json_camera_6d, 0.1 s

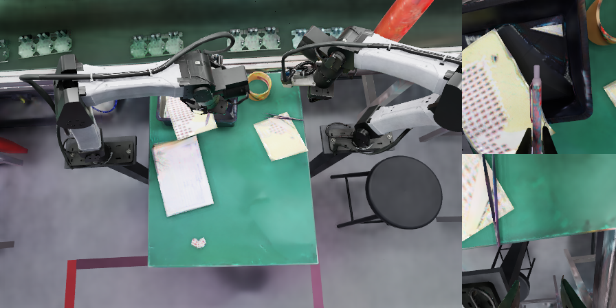R 247 -184 888, -6 23 97, 10 -97 24, 37. L -57 -141 824, 3 -1 100, 98 19 -3, 8. Camera 889, -1 -23 -97
{"right": {"position": [0.247, -0.184, 0.888], "rotation": [-0.993, -0.109, -0.038, 0.097, -0.967, 0.237], "gripper": 0.037}, "left": {"position": [-0.057, -0.141, 0.824], "rotation": [0.194, -0.981, -0.013, 0.981, 0.194, -0.025], "gripper": 0.008}}

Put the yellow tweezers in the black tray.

{"right": {"position": [0.244, -0.186, 0.884], "rotation": [-0.992, -0.112, -0.060, 0.095, -0.968, 0.230], "gripper": 0.037}, "left": {"position": [-0.025, -0.190, 0.837], "rotation": [0.192, -0.977, 0.089, 0.981, 0.188, -0.051], "gripper": 0.000}}
